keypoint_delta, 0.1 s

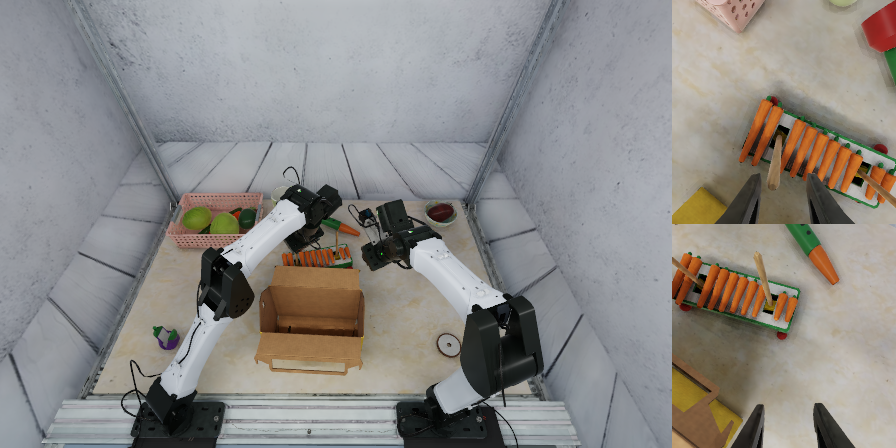R 99 700 507, -29 84 46, 86 1 51, 35. L -107 728 568, -25 91 31, 78 0 63, 34. Camera 875, 0 75 66, 100 -1 0

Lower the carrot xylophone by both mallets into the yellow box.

R470495532489492505495489514 L500473481518501504505503506
